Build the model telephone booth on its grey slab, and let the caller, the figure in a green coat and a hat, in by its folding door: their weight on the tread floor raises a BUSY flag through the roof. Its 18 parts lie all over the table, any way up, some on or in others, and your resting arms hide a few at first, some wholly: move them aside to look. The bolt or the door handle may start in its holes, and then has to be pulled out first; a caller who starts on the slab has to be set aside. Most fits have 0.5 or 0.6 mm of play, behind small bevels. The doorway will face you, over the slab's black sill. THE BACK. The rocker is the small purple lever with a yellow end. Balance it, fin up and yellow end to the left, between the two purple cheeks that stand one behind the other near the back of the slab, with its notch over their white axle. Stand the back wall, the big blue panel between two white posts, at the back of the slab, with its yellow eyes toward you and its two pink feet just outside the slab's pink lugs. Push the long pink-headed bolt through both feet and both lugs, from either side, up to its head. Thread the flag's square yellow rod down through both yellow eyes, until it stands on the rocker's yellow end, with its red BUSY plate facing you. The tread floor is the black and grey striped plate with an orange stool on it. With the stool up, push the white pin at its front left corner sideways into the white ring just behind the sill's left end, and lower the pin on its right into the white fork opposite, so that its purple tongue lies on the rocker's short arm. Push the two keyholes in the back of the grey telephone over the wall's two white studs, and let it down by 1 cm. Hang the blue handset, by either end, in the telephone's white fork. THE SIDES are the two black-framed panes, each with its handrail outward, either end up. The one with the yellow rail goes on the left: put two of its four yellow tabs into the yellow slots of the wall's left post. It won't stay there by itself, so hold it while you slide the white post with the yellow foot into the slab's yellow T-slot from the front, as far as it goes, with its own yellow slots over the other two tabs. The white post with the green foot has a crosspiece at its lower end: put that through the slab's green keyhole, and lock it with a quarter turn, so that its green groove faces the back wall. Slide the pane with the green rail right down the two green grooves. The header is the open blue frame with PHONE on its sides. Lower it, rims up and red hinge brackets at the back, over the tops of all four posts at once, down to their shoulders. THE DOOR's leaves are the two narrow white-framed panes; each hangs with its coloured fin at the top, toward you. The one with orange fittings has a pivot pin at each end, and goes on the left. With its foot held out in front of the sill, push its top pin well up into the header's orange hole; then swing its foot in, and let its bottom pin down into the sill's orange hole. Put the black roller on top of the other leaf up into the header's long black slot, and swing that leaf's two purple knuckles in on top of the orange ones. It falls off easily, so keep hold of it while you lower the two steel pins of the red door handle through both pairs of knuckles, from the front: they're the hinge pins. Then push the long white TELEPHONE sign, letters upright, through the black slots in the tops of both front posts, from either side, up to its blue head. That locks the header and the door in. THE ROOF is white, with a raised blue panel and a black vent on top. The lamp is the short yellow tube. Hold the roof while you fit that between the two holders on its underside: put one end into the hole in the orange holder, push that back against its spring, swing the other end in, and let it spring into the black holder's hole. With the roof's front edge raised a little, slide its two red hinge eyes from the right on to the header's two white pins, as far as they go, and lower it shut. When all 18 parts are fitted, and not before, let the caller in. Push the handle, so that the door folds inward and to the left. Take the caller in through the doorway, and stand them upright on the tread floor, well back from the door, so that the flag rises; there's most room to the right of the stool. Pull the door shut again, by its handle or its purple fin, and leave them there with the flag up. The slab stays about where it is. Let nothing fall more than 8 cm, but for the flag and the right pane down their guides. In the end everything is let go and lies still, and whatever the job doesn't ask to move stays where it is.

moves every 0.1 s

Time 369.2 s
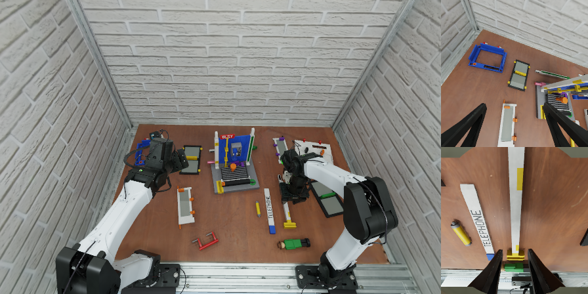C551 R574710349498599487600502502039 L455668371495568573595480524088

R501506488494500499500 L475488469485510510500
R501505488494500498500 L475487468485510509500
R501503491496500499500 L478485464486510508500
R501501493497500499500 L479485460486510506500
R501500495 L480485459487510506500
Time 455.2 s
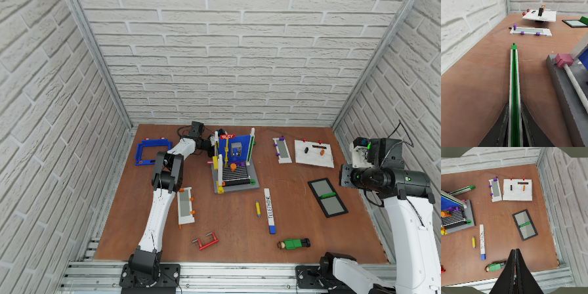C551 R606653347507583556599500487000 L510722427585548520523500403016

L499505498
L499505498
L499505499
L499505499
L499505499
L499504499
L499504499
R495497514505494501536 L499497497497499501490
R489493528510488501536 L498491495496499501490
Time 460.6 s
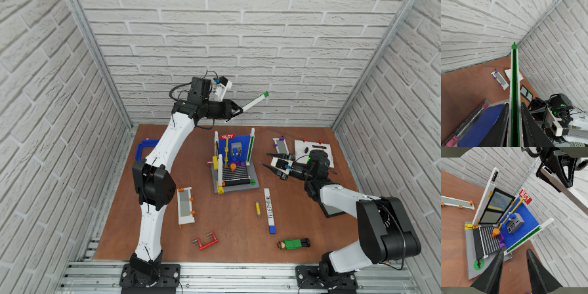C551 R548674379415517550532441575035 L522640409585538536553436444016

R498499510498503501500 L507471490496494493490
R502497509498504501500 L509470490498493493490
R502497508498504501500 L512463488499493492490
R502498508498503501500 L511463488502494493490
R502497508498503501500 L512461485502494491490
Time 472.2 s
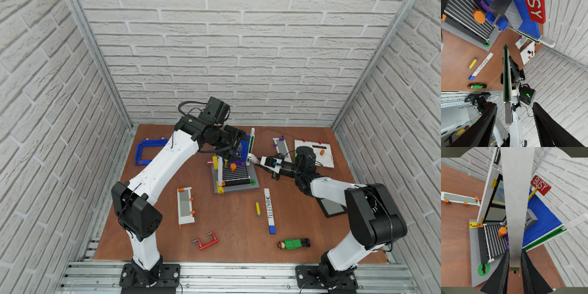C551 R542683381414529543524449583016 L525648369568569523541438566065

R522507466479480494490 L508488492526515506533
R521500462477477498490 L509492492526516506513
R514499465476477503490 L509497495526516507507
R507500467475478507490 L508499497526515507500
R498509474473481510490 L508501498526515508500
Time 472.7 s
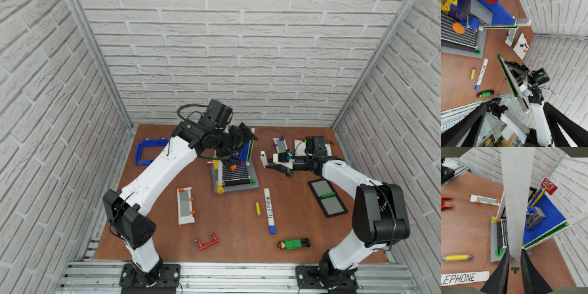C551 R549680377409537518504463593016 L527643365570566528556425536088

R494514479472483511490 L508501498527515507500
R491515486475487512490 L508501499528515507500
R491512492478489512490 L507503500528515507500
R490511493480492511490 L508503501529514507500
R490509496482493511490 L508505501529514507500
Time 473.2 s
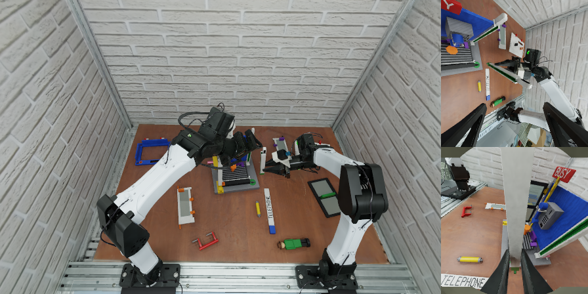C551 R547687377405531499493482598016 L529644362571562532565424502088

R491508495483494510490 L508507502529514507500
R490508495483495509490 L507507503530514507500
R490508495484496508490 L507508504530513507500
R490508495485496507490 L507509504530513507500
R491507497488497506490 L508509504531513507500
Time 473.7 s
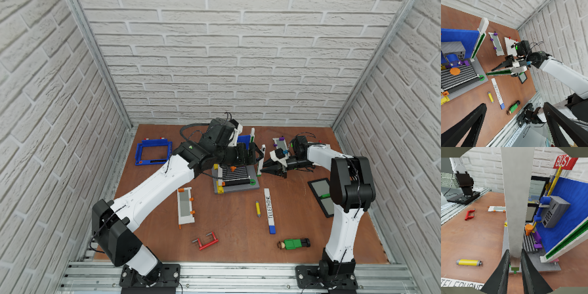C551 R545691379404526492489490599016 L529649360572558537569435468088

R492506498491498506490 L507509504531513508500
R492509494490499505490 L507510503531513508500
R492512494490499505490 L507509503531513508500
R493512492488499504490 L506510503531512508500
R495511491487499504490 L505510503531512508500
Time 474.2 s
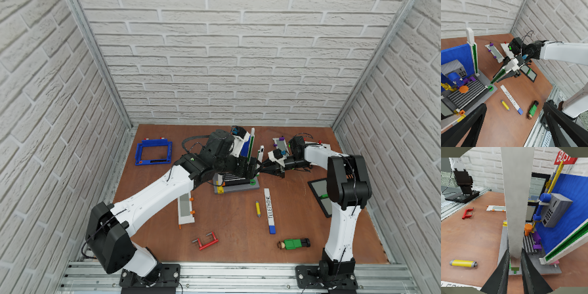C551 R544694380404525492489489599016 L530655360573555541567455441088

R496507491488499504490 L505510502531511507500
R496505490488499504490 L504509501530510507500
R496505491488499504490 L504508500530510507500
R496505491488499504490 L504506501529510507500
R496504491489499503490 L503507500529509507500
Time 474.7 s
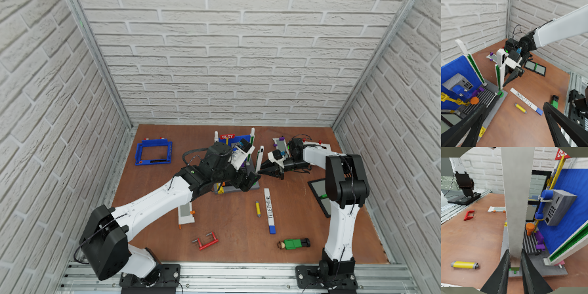C551 R543696379403523490488494599016 L530662358574549546559485420088

R498500493492499502490 L502508500529509507500
R499497496496500501490 L501509498529509507500
R500497498 L501508498529508507500
L500507498529508507500
L500507497529508507500
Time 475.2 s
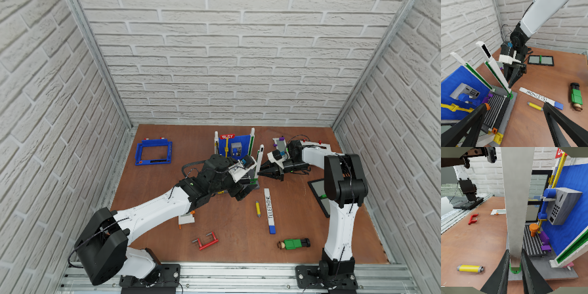C551 R543696378403521488488499599016 L528669356575544549548516414088

L500507498529507507500
L500507498528507506500
L500507499528507506500
L499508500529506506500
L499508500529506506500
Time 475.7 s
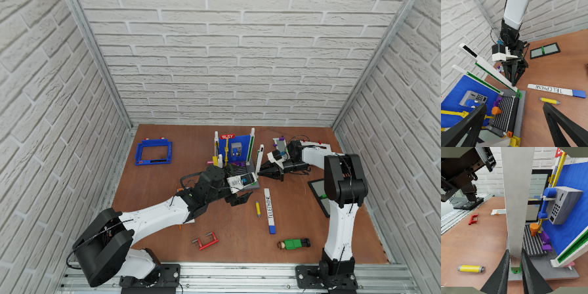C551 R543696378403521488488500599016 L527675354576537553535545418088

L499510500529506506500
L498511500530505507500
L497515500530505507500
L494520499528504509500
L493522498527504509500
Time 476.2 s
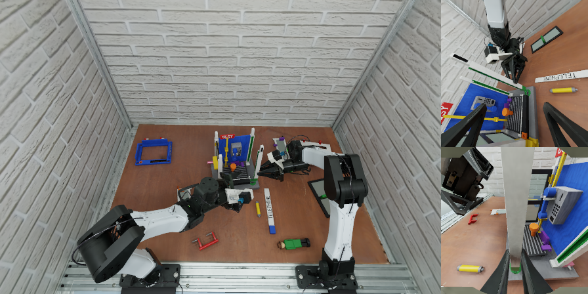C551 R543696378403521489488500599016 L525681353578529556522570432088

L492521499525503508500
L491521499522502507500
L491518499519501505500
L490514500518501504500
L490512501517500503500
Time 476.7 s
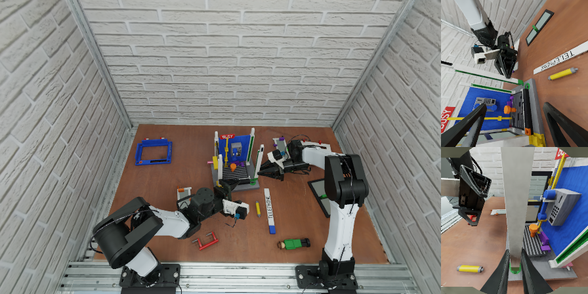C551 R543695378403521489488499599016 L522691352578525558509587451088

L488511501517500504500
L487513499516500504500
L486515499515500504500
L486516497513500504500
L488514496510500504500
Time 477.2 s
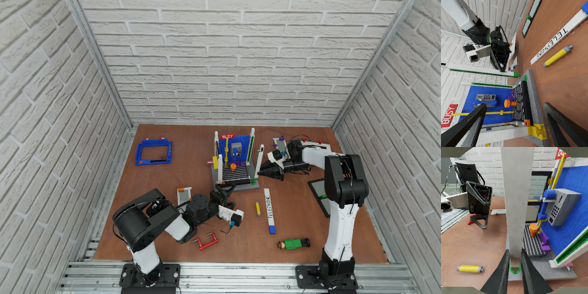C551 R543695378403521489488499599016 L517699352576522561501593464088

L492505496508501502500
L493504496505501501500
L493507495
L493514494499500502500
L493516493
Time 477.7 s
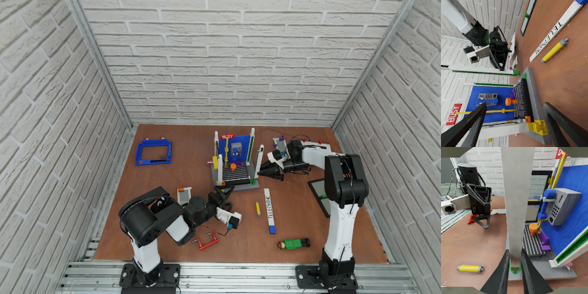C551 R543695378403521489488499599016 L516699352577521561498595470088

L493515494498499502500
L492516494498499502500
L493514495
L494510495
L494507496
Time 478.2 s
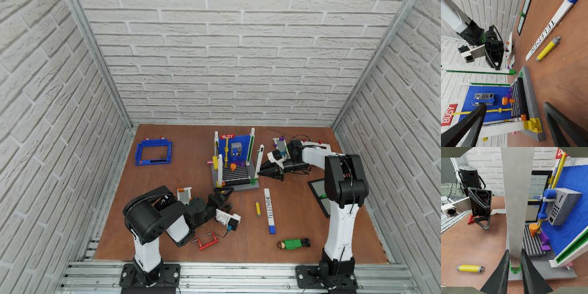C551 R543695378403521489488499599016 L515702351576522561497595469088

L494507496
L495507496
L495507496
L496506497
L497503499
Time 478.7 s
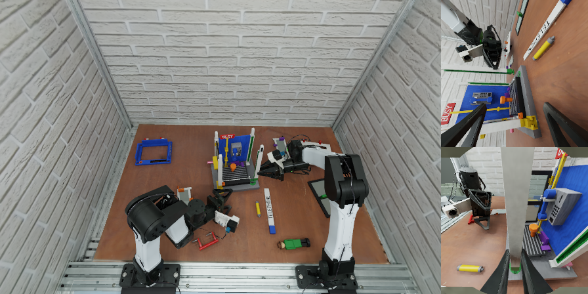C551 R543695378403521489488499599016 L514704350576523561496595469088

hold
hold
hold
hold
hold
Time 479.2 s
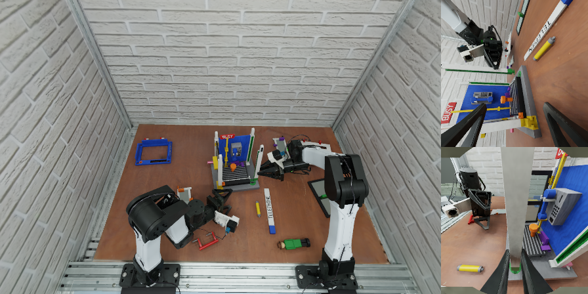C551 R543695378403521489488499599016 L514704350576523561497595469088

hold
R499503501499498501490
R499505501499496502490
R499507502499495503490
R499513499497494503490
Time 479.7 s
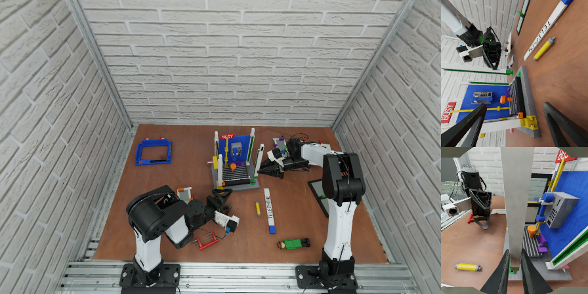C551 R543695379403521486485496599016 L514704350576523561497595468088

R499515495495494503490
R499512495495495504490
R499508495496496504490
R499505496496498503490
R499504497496499503490
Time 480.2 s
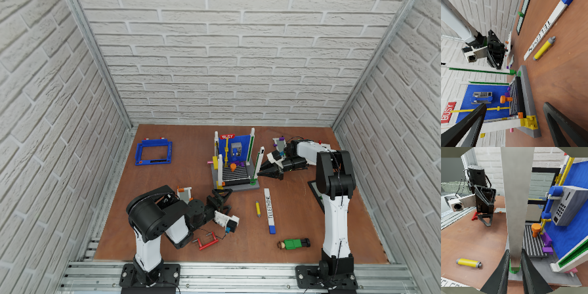C551 R543698378404519480479496598016 L514704350576523561497595468088

R498503498496500502490
R498504500496500502490
R498505500496501502490
R498505501496501502490
R499503500497501501490
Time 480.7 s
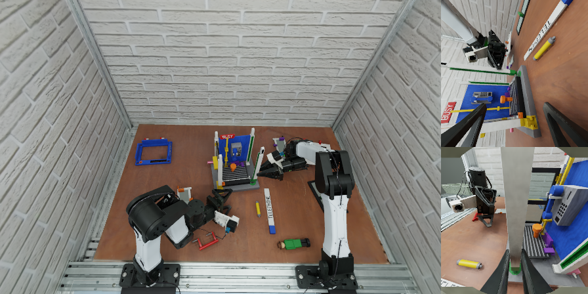C551 R542698378404518480479498598016 L514704350576523561497595468088

hold
hold
hold
hold
hold
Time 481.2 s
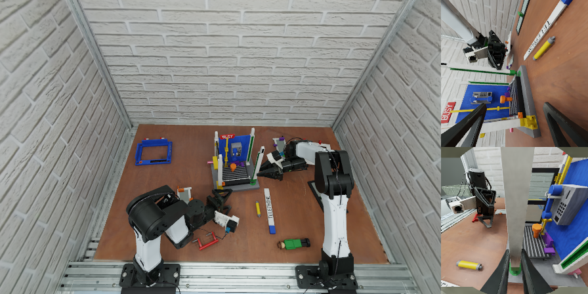C551 R542698378403517480480499598016 L514704350576523561497595468088

R499503499
R498504500
R497504500
R497504501
R498503501
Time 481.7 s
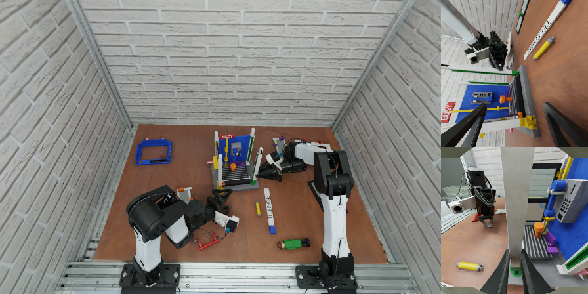C551 R541700377404517480480501598016 L514704350576523561497595468088

R499502502
R500501502
hold
R500501501
hold
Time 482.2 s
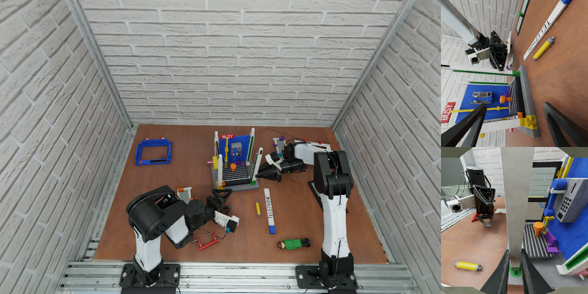C551 R541701378404517480480500598016 L514704350576523561497595468088

hold
R500501501
hold
hold
R500501500
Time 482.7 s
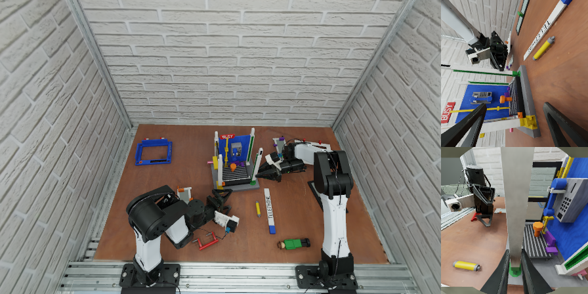C551 R541701378403517480480499598016 L514704350576523561497595468088

R500502500
hold
R500502500
R500502500
R500503500
R500503500
R500504500
R500504500
R500505500
R500505500
R500506500
R501507500
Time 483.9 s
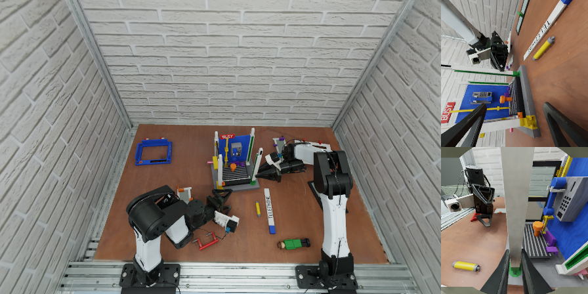C551 R541701378403517480480500598016 L514704350576523561497595468088

R501508499
R501509499
R501509499
R500509499
R500509499
R500509499
R500500500500500500490
hold
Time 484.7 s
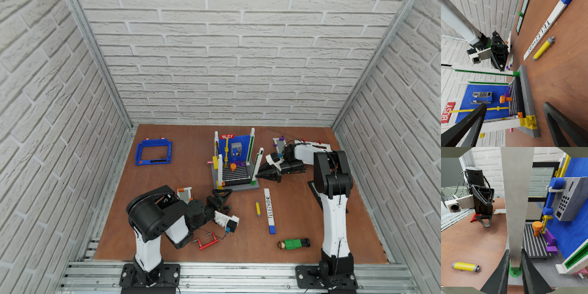C551 R541701378403515481481500598016 L514704350576523561497595468088

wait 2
R500498500
R501495500
R501493500
R502490500
R502488500501499499490
R503485500
R503485500
R504486500501499498490
R503490500
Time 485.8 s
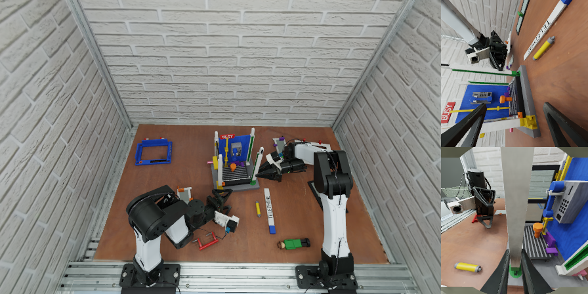C551 R541700378403516480480500598016 L514704350576523561497595468088

R503492501
R503494501
R503495502
R503496502
R503497502
R503497502
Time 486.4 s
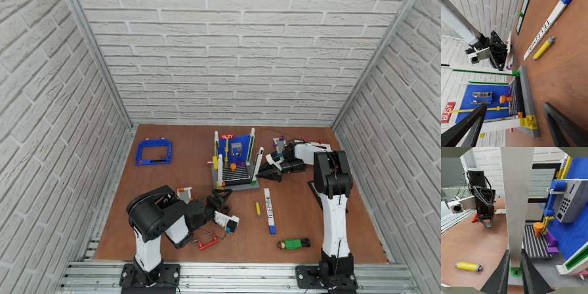C551 R541700378403516480480501598016 L514704350576523561497595468088

R503496502
R503495502
R503495502
R503495502
R503494502
R502495501
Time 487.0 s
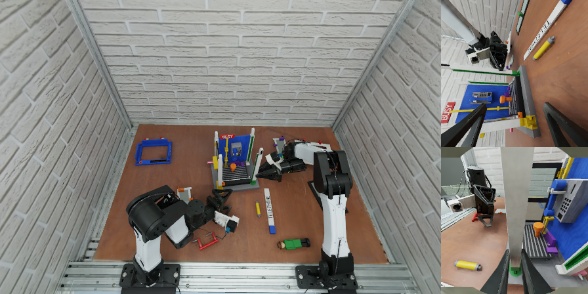C551 R541700378404517480479499598016 L514704350576523561497595468088

R501495500
R501496500
R501496500
R501497501
R501497501
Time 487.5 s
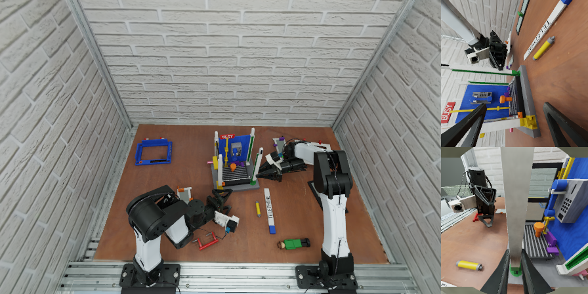C551 R541700378404517479479500598016 L514704350576523561497595468088

R500497501
R500497501
R500498501
R501498501
R501498501
R500498501
R500498500
R499498500
R500498500
R500498500
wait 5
R500501500
R500502501501501500490
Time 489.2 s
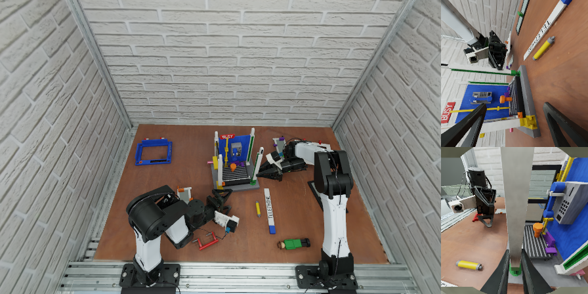C551 R542699378404517480479499598016 L514704350576523561497595468088

R500502501
R500502500
R500502501
R500503500
R500503499
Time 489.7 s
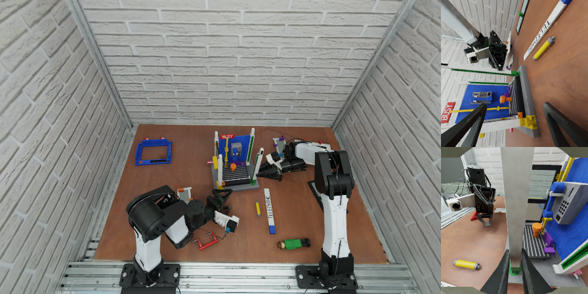C551 R542700378404518481480497598016 L514704350576523561497595468088

R500503499
R500503499
R500503500
R500503499
R500503499
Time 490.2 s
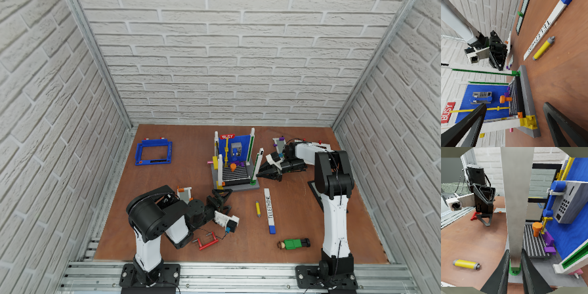C551 R542700378404518481480497598016 L514704350576523561497595468088

R500503499
R500503499
R500503499
R500503500
R500503500
R500504500
R500504500
R500505500
R500506500
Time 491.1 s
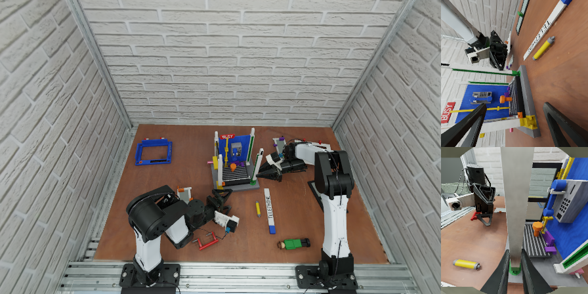C551 R542701378404518481480497598016 L514704350576523561497595468088

R500507500
R500508500
R500508500
R500509499
R500510499
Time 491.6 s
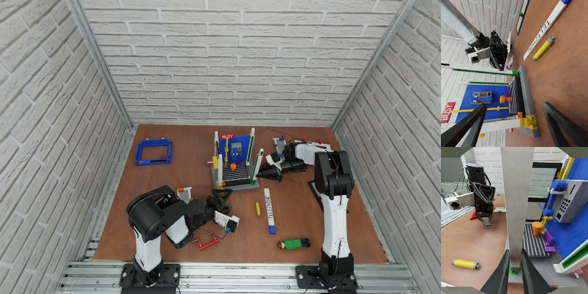C551 R542701378403518481480496598016 L514704350576523561497595468088

R500510499
R500511499
R500511499
R500511499
R500511499
R500511499
R500511499
R500511499
R500510499
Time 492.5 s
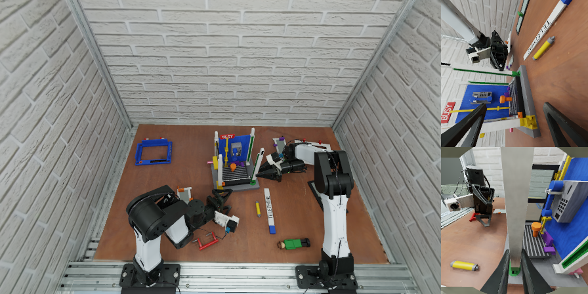C551 R541701379403515482481497598016 L514704350576523561497595468088

R500510498
R500510497500498497490
R501510497500498497490
R501510497500498497490
R501509497501498496490
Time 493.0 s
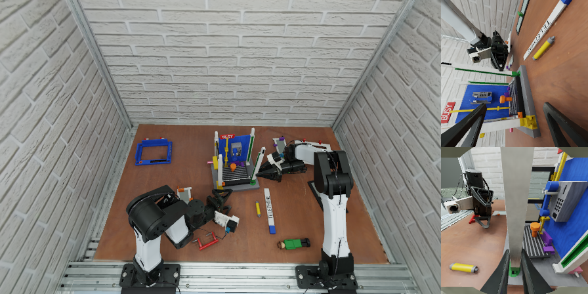C551 R542701379402513483483499598016 L514704350576523561497595468088

R501509497501498496490
R501510497501498496490
R501510497502497496490
R501507497502497495490
R501504497501497495490
R501501497502497495490
R501498497502497495490
R501495497502497495490
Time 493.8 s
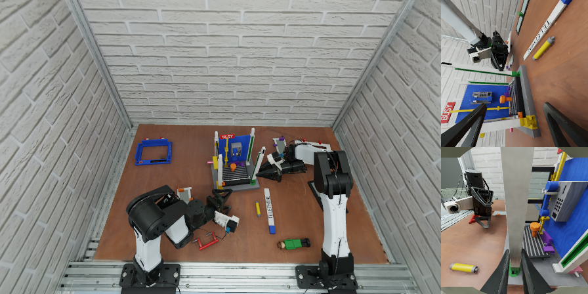C551 R542701379402513483483499598016 L514704350576523561497595468088

R502493497501498495490
R502490497501498495490
R501487496502498496490
R501485496502497495490
R501483496502498495490
R502485496502498495490
R501487497502498496490
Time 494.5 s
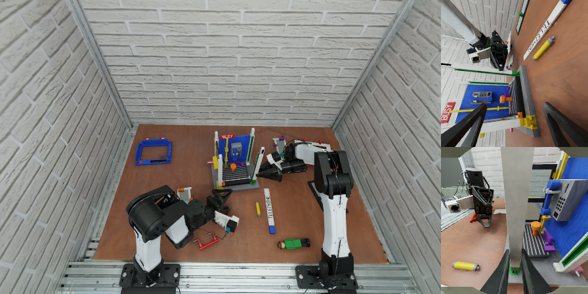C551 R542701379403515482482500598016 L514704350576523561497595468088

R501489497502498497490
R501490497502498497490
R501492497502498497490
R501493497502498497490
R500493497502498497490
R500493497502498497490
R501493497502498497490
R501493497502498497490
R501493497502498497490
R500493498501499498490
R501492498
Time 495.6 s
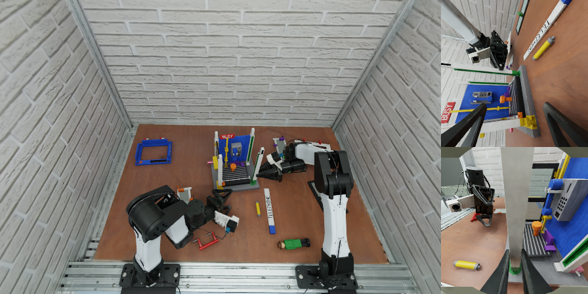C551 R542701378403517481481499598016 L514704350576523561497595468088

R501493499
R500493500
R499493500
R499493501
R499494502
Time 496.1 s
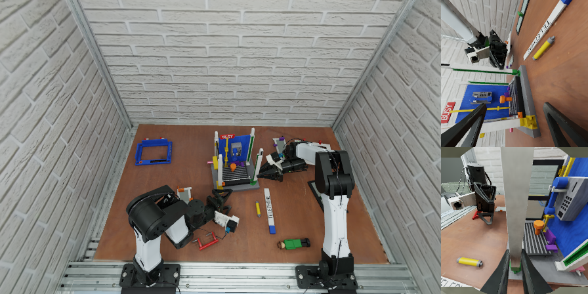C551 R542701378404520480479499598016 L514704350576523561497595468088

R499494502
R499494502
R499494502
R499495502
R499496501
R499497501
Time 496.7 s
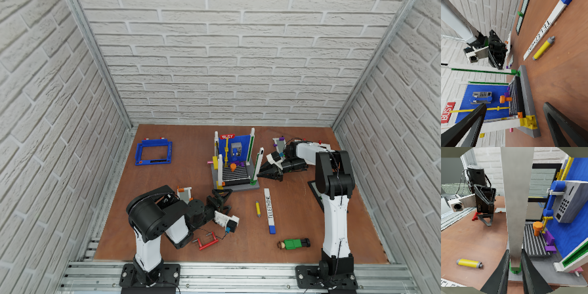C551 R542699378404519480480499598016 L514704350576523561497595468088

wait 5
R500501500501499499490
R499502500
R500502500
R500503500
R500503500
R500504500
R500504500
R500505500
R500505500
R500504500
R500504500
R500504500
R500504500
R500504500
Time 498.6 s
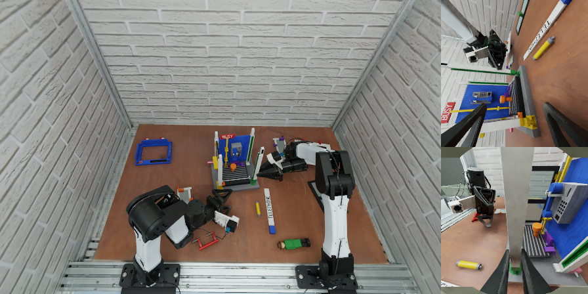C551 R542699378403518481480499598016 L514704350576523561497595468088

R500504500
R500504500
R500504500
R500504500
R500503500
R500503500
R500503500
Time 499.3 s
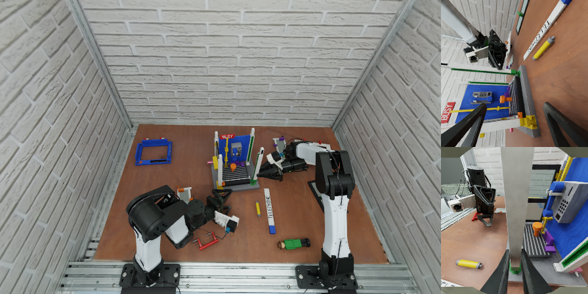C551 R542699378404518481480498598016 L514704350576523561497595468088

R500502500
hold
hold
hold
R500502500
R500502500
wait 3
